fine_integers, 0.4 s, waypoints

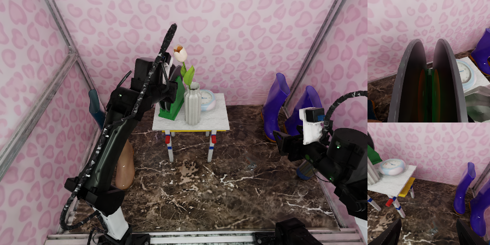R 230 -255 415, 92 20 -34, 21 -98 0, 75. L 418 108 446, 82 -30 -49, -35 -94 -1, 48. Camera -119 55 892, 64 1 -77, -1 -100 -2
22981,-25499,41537,-24656,-2716,-17242,7543,41815,10785,44641,25254,-4653,14858,4798

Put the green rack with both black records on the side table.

22985,-25498,41521,-24671,-2718,-17224,7640,41404,11044,42313,24983,-4628,15268,3596
